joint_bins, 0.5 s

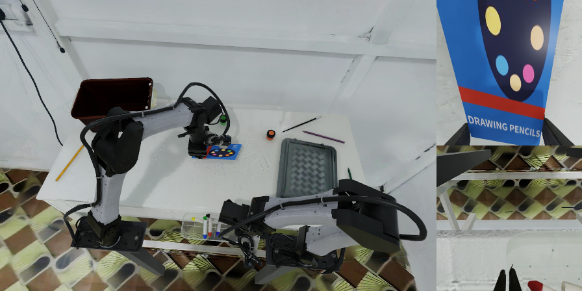R joints 77 79 30 -39 8 -102, 63 -138 -6, 13 0 -99, 2 100 0, 2. L joints -38 120 92 -57 0 51, 334 54 51, 9 -6 -99, -100 -2 -9, 63. Camera -168 -43 850, 55 3 -84, 8 -100 1

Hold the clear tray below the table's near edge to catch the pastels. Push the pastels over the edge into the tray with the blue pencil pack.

128 128 128 128 128 128 0 130 133 137 125 128 131 157
